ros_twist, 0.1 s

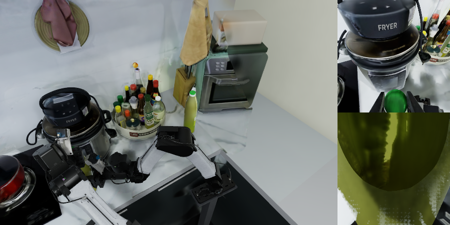R 251 259 129, 48 87 -14, 87 -49 -7, 58. L 254 258 294, 88 -23 -41, -26 -96 -2, 31. Camera -370 167 973, 65 -32 -68, -44 -90 0

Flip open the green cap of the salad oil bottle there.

right_twist: {linear: {x: 0.000, y: 0.000, z: 0.000}, angular: {x: 0.03, y: 0.00, z: -0.02}}
right_gripper: {position: 0.018}
left_twist: {linear: {x: 0.021, y: -0.006, z: -0.003}, angular: {x: 0.00, y: 0.00, z: 0.00}}
left_gripper: {position: 0.028}
